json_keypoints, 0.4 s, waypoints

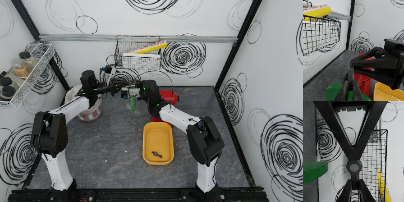R 494 14 294, 87 47 -14, 19 -5 98, 13. L 486 70 297, 35 -94 -5, -92 -35 17, 8. Camera -133 -55 883, 64 -1 -76, -1 -100 1
{"right": {"points": [389.5, -42.6, 311.2, 490.8, 15.0, 278.0, 497.0, 13.2, 310.5]}, "left": {"points": [444.6, 183.0, 302.5, 473.2, 65.6, 299.1, 498.9, 75.3, 294.4]}}

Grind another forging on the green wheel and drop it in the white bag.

{"right": {"points": [390.2, -42.4, 283.0, 491.7, 14.4, 251.9, 496.2, 13.6, 271.3]}, "left": {"points": [446.4, 181.4, 273.8, 477.7, 65.4, 265.8, 496.0, 72.4, 261.9]}}
